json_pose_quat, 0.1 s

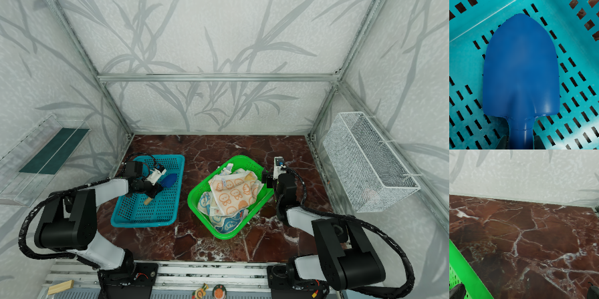R 391 -274 138, 96 -4 -29, -1 -99 11, 92. L 350 280 25, 42 -26 -87, -51 -86 1, 17. Camera -68 -66 820, 64 3 -77, 2 -100 -2
{"right": {"position": [0.391, -0.274, 0.138], "rotation": [0.047, 0.802, 0.026, 0.595], "gripper": 0.092}, "left": {"position": [0.350, 0.280, 0.025], "rotation": [0.073, 0.933, -0.253, 0.246], "gripper": 0.017}}

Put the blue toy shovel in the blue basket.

{"left": {"position": [0.354, 0.278, 0.028], "rotation": [0.075, 0.928, -0.261, 0.254], "gripper": 0.000}}
